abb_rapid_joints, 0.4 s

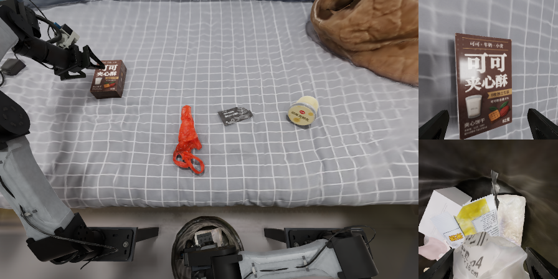R joints 100 194 99 12 -1 -1, -60 28 121, -3 12 -99, 98 19 -1, 79. L joints 19 138 127 -62 26 7, 528 409 651, 39 -33 -86, 5 -93 37, 91. Camera 57 -3 1113, 41 1 -91, 0 -100 -1
T_ROB_R: MoveAbsJ [99.8,194.0,98.9,12.3,-0.5,-1.3], vmax, fine, tool0;
T_ROB_R: g_MoveTo 79.0;
T_ROB_L: MoveAbsJ [18.5,137.8,126.8,-62.3,25.6,7.1], vmax, fine, tool0;
T_ROB_L: g_MoveTo 90.7;

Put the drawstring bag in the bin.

T_ROB_R: MoveAbsJ [99.5,198.8,102.1,11.4,-0.4,-1.7], vmax, fine, tool0;
T_ROB_R: g_MoveTo 74.3;
T_ROB_L: MoveAbsJ [18.7,137.9,126.3,-62.0,25.3,6.7], vmax, fine, tool0;
T_ROB_L: g_MoveTo 91.7;
